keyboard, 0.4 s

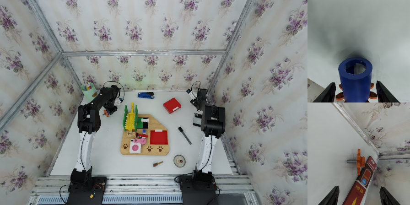R 357 810 720, 22 61 76, 65 -67 35, 62. L -354 844 618, -36 93 7, 67 31 -68, 61. Camera 887, 0 77 64, 100 0 0

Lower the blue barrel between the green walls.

R> x1
